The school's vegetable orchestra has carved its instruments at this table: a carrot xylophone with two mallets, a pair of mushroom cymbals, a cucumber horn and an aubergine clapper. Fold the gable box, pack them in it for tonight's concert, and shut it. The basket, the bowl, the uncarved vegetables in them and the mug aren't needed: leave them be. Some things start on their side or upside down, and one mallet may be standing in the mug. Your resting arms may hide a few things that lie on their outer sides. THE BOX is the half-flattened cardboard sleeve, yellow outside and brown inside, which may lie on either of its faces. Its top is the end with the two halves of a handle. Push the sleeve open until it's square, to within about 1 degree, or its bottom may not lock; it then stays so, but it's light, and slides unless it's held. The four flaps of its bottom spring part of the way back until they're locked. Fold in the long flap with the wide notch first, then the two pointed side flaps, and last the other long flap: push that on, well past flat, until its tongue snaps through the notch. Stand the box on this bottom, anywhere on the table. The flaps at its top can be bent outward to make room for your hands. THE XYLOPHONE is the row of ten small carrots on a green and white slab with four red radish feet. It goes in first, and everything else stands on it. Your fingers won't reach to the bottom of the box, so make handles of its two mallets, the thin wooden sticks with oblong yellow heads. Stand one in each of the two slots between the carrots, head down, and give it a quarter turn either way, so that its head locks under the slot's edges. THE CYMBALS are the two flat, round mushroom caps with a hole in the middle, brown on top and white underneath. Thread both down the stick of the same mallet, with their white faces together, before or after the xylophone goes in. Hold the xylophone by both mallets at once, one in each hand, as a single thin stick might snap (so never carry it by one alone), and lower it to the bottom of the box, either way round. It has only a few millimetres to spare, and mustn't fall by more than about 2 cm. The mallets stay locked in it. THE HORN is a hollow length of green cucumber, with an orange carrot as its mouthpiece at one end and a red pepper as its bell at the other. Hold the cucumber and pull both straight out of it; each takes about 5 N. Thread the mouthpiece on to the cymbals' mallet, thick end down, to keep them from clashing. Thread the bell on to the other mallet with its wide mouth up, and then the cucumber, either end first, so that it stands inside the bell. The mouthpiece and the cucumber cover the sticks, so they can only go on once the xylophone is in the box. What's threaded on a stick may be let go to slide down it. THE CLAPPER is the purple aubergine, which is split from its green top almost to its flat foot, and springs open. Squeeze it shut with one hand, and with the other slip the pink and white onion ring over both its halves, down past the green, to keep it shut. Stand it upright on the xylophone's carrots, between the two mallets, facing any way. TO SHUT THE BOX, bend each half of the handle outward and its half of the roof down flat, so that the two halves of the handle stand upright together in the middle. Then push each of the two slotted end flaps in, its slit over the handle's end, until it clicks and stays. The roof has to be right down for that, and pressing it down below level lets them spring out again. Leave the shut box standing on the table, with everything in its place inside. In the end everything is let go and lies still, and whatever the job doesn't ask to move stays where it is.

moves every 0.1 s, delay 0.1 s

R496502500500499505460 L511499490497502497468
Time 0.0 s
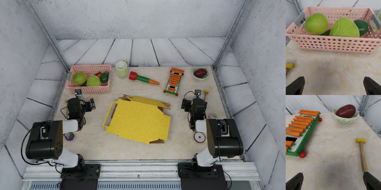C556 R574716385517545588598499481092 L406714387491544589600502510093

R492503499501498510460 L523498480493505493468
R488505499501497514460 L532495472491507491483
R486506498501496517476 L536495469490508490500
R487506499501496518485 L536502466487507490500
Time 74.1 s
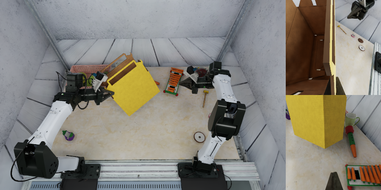C556 R548680388414543529532499595000 L460669366585540535548470418002

L510507495517516515499
L510509495517516515499
L509511495517516515499
L508514496517515515499
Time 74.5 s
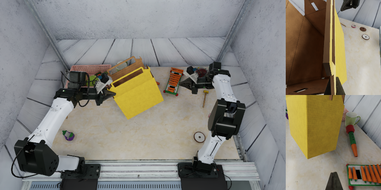C556 R548681388414543528532501595000 L463669365583547530536495407002

L508516496517515515499
L509518496518515515499
L509519496518515515499
L509521496518515514499
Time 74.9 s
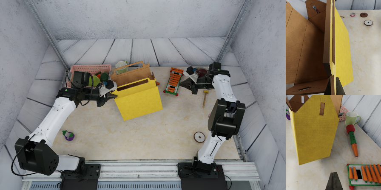C556 R548681388414543528532501595000 L464672364579554528522517404002

L508525495517515514499
L506529495514513513499
L506529496512511511499
L505526498508507507499
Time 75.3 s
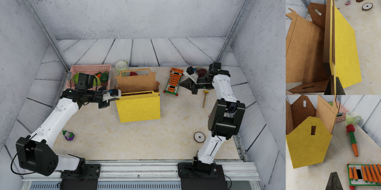C556 R548681388414543528532501595000 L466678362575560527505535406002

L504524499505505503499
L503528498500503502499
L503534496497502502499
L503535493501501502499
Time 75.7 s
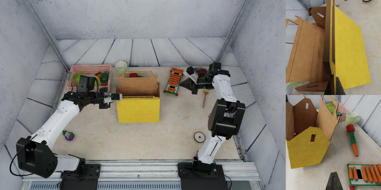C556 R548681388414543528532502595000 L466679363575559530500546411002

L502537489505500502499
L502538486509500502499
L503538487510500503499
L503537489511499503499
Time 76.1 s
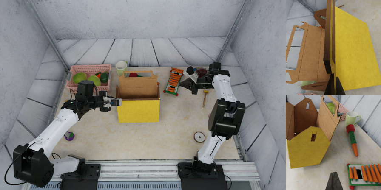C556 R548681388414543528532502595000 L466680363576550541500564423002

L503537490511499503499
L502537490511499502499
L502537491511499502499
L502537492512499502499
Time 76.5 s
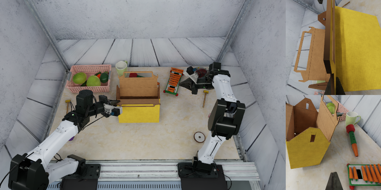C556 R548681388414543528532502595000 L466682361576538553499582442002

L502537492512499502499
R485499500 L502536492508499502499
R470499500 L502535493504499502499
R458498500 L501534494502499502499
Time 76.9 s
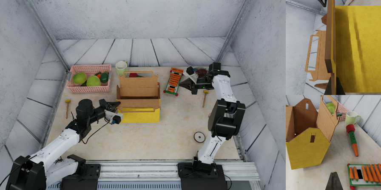C556 R546682387414543528532503595000 L467683360576524560499593463002

R467497504 L499532496499498502499
R471498509 L499530496500498502499
R469501511501503499500 L499529497501497502499
R463503509501503498500 L498529497504497502499
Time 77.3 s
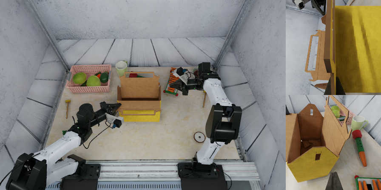C556 R534681385413542526530503595000 L468686359577518561499596472002

R469500508502502498500 L498526498501497502499
R470497512503503499500 L497524498503497502499
R472496516503504499500 L497523499505497502499
R472497515502504499500 L498522499507497501499
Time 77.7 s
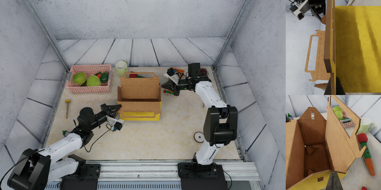C556 R522681386413542525529504596000 L468688358577513563499598481002

R478497520502503499500 L498520499509497501499
R489497525502504498500 L498516498510497501499
R497497530502504498500 L497509498512497500499
R499500527502503498500 L497504498510497500499
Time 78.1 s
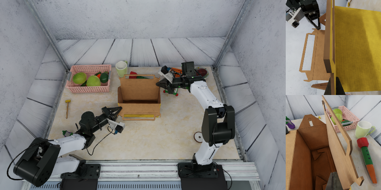C556 R516679388413542526530503595000 L468693358577509564498599489002

R499505523 L498503498506498500499
R500508519 L498502498503498500499
R500508520 L498503498
R501508520 L498504497
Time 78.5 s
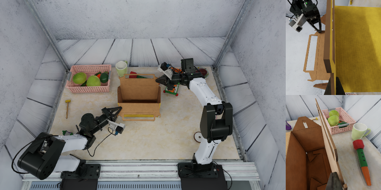C556 R515678393413542527531502595000 L467693359576505565497600496002

R501508520 L499505497
R501508519 L499504497
R500509516 L500504498
R500508514 L500503499
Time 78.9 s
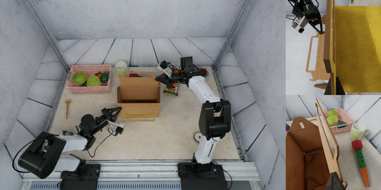C556 R515679395413542527531503595000 L467693358576504565498600497002

R501508512 L500503499
R501507512 L500503499
R501507511 L500503500
R500507511 L500503500
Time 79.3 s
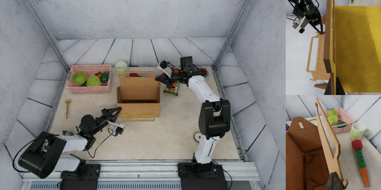C556 R515679396413542527531503595000 L467693358575503566498600497002

R501507509 L500502500
R501505507 L500502500
R501501504 L500502499
R500499503 L500502500
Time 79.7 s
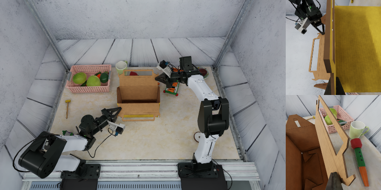C556 R515681398414543527531504595000 L467693358575503566498600497002

R500498502 L500502500
R500498502 L500502500
hold
hold
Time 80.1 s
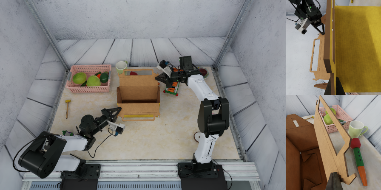C556 R515681399414544528532502595000 L467693358575503566498600497002

hold
hold
R514500496 L500502500500500500527
R529499493 L500502500500500500527
R542498489 L500501500500500500518
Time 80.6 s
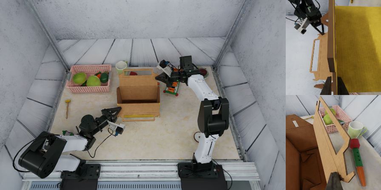C556 R516681399415544529532501595000 L467694358575504566498600496019

R532498488
R523498486494501500540
R518498487491502499540
R513500490487505498540 L485498498
